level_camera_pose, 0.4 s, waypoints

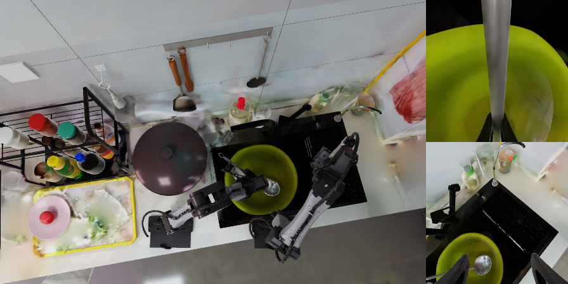R 408 1093 238, 37 77 52, 82 0 -58, 71. L 127 1488 244, 8 83 56, 63 -48 61, 11. Camera 1423, -2 97 26, 100 2 0
R602773310537577552582500442071 L532872311508583556563452561011

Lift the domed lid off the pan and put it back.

R602773310537577552582500442072 L529876310503583556565456562000
